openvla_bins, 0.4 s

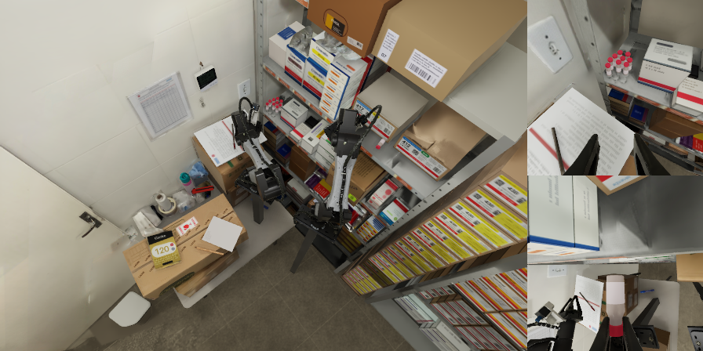R 269 -163 1197, 2 -26 97, 56 81 20, 13. L -37 -255 1480, 29 -47 83, 93 34 -13, 34. Camera 1407, 0 -44 -90

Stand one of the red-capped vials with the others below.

103 111 146 123 99 141 21 148 127 105 160 142 145 94
